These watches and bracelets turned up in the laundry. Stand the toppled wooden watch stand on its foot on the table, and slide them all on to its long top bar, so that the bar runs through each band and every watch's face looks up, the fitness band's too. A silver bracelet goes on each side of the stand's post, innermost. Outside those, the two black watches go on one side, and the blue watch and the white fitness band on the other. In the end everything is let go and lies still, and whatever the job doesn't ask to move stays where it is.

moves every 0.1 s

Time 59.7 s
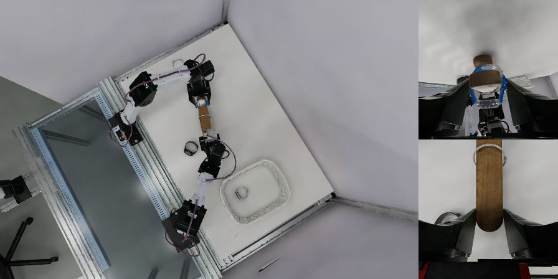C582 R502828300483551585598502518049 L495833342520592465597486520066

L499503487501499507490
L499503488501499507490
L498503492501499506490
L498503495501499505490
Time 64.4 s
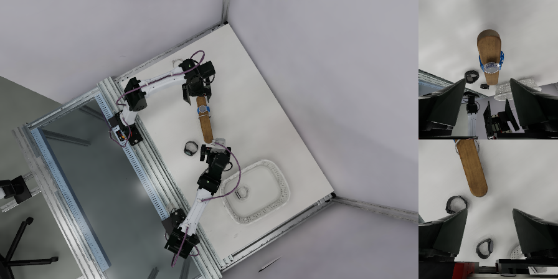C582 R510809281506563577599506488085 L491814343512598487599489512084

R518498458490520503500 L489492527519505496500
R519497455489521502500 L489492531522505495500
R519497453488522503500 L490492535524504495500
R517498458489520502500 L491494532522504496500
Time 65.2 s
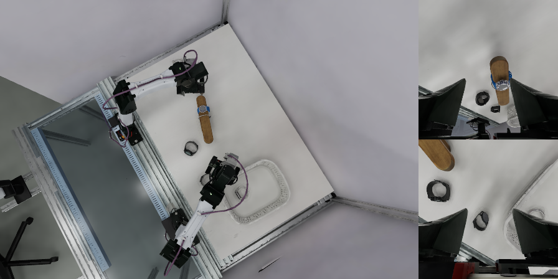C582 R519809260524578558589506455085 L483815354513598518599487501084

R521482457492522500500 L492494541527502496500
R518483465493518499500 L493495535524501497500
R515485469494516499500 L492495539526501497500
R511487474495513499500 L493494543528500497500
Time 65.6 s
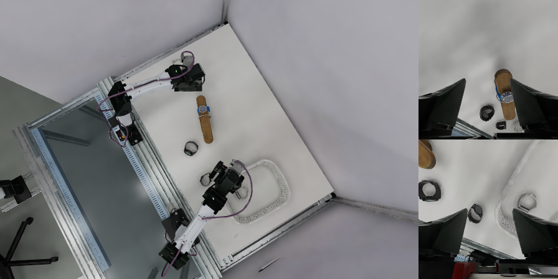C582 R524807251530582549582503443085 L480817361513593534599487497084

R508489480496510499500 L489498546531499499500
R508488485498508498500 L488497550532498499500
R506487491500506497500 L489496552533496499500
R506487494500505496500 L488496553534495499500
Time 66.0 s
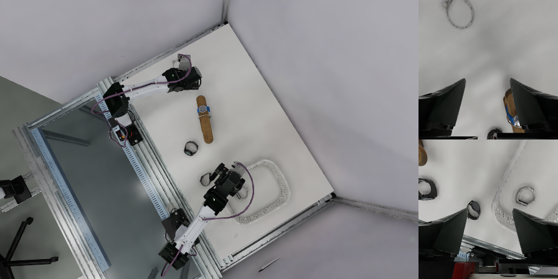C582 R524808248531584545580503440085 L475821370509584554600492495084

R506487495501505496500 L488496553534494500500
R506487495501505496500 L488496552534493500500
R505488496501504497500 L489496553534491500500
R504491497501503498500 L488497552533489500500
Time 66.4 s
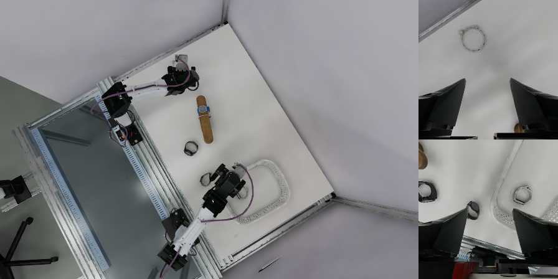C582 R525805247535582545578501437085 L470826380504569573600497497084

R503497498 L487501552533488501500
R501502499 L487506549530487502500
R500503499 L488507540524489502500
R500503500 L490503534521489501500
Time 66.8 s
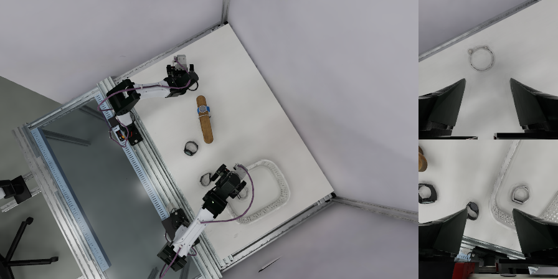C582 R526804247536582544577500436085 L466832390495552585600501505084

R500503501 L491498530519490500500
R499503501 L491498526518491500500
R499503501 L489502522515491501500
R499503501 L489501519513492501500
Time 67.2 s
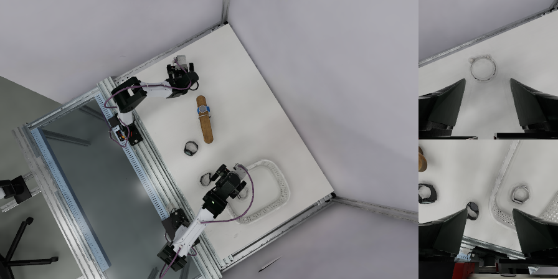C582 R526804247536582544577500436085 L465834395490542590599501510084

R499503501 L491498516511493500500
R499502501 L490497515510493500500
R500502501 L489499513509493501500
R499502501 L489501513509493501500
